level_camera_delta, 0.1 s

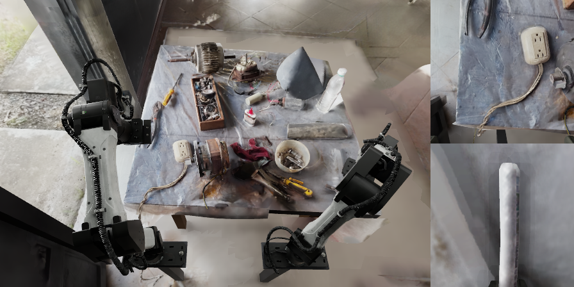R 507 882 423, 8 98 18, 88 2 -48, 13. L -245 613 430, 5 90 44, 100 -7 3, 89. Camera 884, -1 83 55, 100 1 0

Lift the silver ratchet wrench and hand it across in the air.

R503425507515503505487 L519492499509495483499
